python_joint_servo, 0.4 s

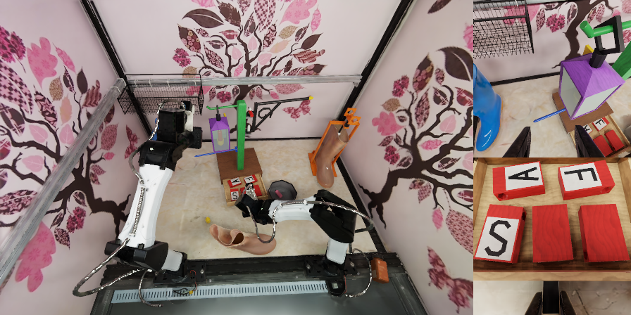R joints 59 107 57 -11 29 42, 279 3 44, 64 11 -76, 16 -99 0, 14. L joints -12 84 108 -54 -1 0, 386 217 431, 85 -16 -50, -19 -98 0, 43. Camera -137 84 911, 64 -3 -77, -4 -100 0
right.servo_j([1.032, 1.865, 1.000, -0.197, 0.514, 0.738])
right.gripper.move(0.014)
left.servo_j([-0.217, 1.461, 1.889, -0.946, -0.015, -0.007])
left.gripper.move(0.043)

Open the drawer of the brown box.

right.servo_j([1.075, 1.843, 0.948, -0.206, 0.522, 0.789])
right.gripper.move(0.000)
left.gripper.move(0.044)
